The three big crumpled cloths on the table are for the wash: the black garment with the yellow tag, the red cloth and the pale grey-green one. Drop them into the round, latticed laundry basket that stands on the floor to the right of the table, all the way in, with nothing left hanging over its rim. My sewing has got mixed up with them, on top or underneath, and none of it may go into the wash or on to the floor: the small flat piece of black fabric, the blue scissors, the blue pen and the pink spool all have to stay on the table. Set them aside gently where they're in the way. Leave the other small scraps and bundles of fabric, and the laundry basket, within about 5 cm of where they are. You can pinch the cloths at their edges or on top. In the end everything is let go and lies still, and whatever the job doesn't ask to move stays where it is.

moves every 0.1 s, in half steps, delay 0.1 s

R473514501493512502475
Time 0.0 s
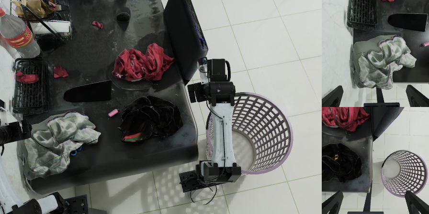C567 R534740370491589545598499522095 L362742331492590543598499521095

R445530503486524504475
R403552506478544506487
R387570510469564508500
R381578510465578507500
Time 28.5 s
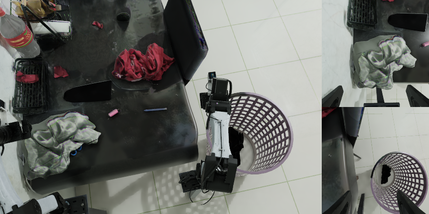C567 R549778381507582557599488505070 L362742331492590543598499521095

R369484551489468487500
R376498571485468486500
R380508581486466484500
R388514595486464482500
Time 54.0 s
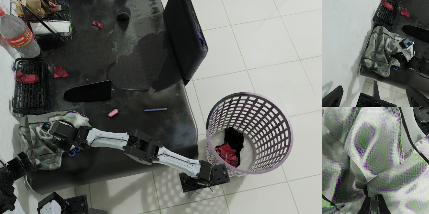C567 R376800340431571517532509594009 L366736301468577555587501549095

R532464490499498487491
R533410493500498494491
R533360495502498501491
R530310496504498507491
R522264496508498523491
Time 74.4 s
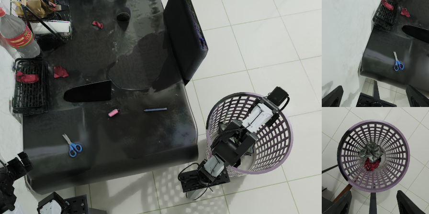C567 R606795365526593525571499430069 L366736301468577555587501549095

R504468516508500494500
R504468516508500494500
R504470514505500495500
R504480509
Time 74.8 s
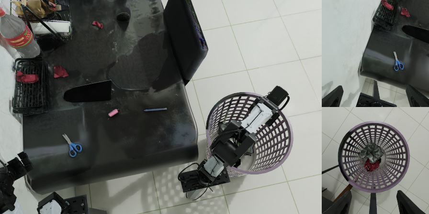C567 R606793366528592526572499430069 L366736301468577555587501549095

R501494504
R499504498
R499506498
R499506498
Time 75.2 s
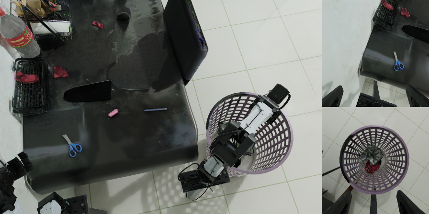C567 R607791367528592528571499430069 L366736301468577555587501549095

R501504498
R501504498
R501504498
R501504498
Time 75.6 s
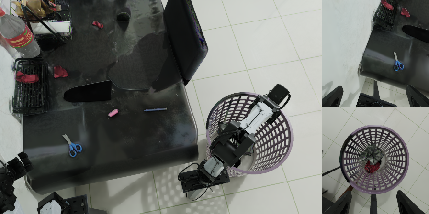C567 R607791367528592528571499430069 L366736301468577555587501549095

R501504498
R501504498
R501504498
hold
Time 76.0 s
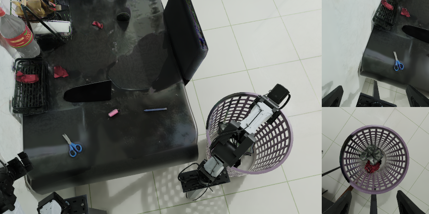C567 R607791367528592528571499430069 L366736301468577555587501549095

hold
hold
hold
hold
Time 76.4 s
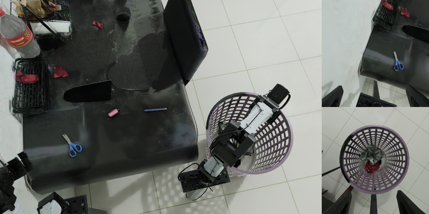C567 R607791367528592528571499430069 L366736301468577555587501549095

hold
hold
hold
hold
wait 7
done
